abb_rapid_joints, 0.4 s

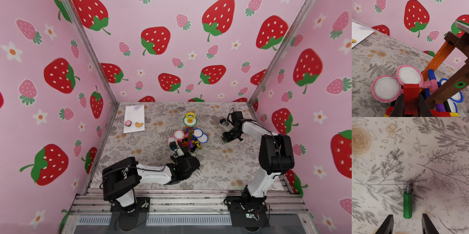R joints 2 104 69 -42 -6 -24, 376 -279 46, 23 11 -97, 44 -90 0, 37. L joints -69 93 42 19 -72 -53, 270 45 161, 98 9 -16, 15 -91 39, 17. Camera -118 62 886, 63 0 -78, -1 -100 -1
T_ROB_R: MoveAbsJ [2.2,104.0,69.3,-41.5,-5.7,-24.0], vmax, fine, tool0;
T_ROB_R: g_MoveTo 36.9;
T_ROB_L: MoveAbsJ [-68.8,93.0,42.0,19.4,-72.0,-53.3], vmax, fine, tool0;
T_ROB_L: g_MoveTo 17.1;

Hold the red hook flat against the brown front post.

T_ROB_R: g_MoveTo 35.9;
T_ROB_L: MoveAbsJ [-70.9,100.5,43.7,54.8,-78.1,-30.0], vmax, fine, tool0;
T_ROB_L: g_MoveTo 0.0;
